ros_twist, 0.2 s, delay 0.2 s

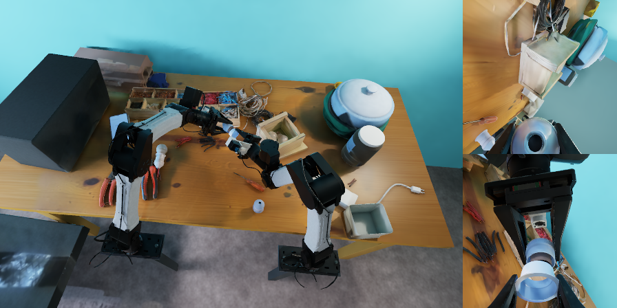R 418 -18 139, 70 70 -9, 55 -46 70, 40. L 457 16 136, 11 -87 -47, 48 -37 80, 40. Camera -133 -33 935, 50 3 -86, 8 -100 2

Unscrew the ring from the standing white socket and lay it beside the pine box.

right_twist: {linear: {x: 0.000, y: 0.000, z: 0.002}, angular: {x: 0.00, y: 0.00, z: 0.00}}
right_gripper: {position: 0.034}
left_twist: {linear: {x: 0.000, y: 0.000, z: 0.000}, angular: {x: 0.00, y: 0.00, z: 0.00}}
left_gripper: {position: 0.029}
